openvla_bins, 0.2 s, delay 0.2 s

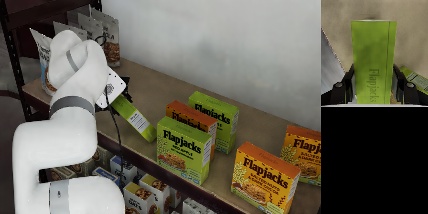R -119 -5 1114, 43 53 73, 70 -71 11, 48. Camera 744, 0 -83 -56

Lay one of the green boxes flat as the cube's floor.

128 128 128 129 129 129 0
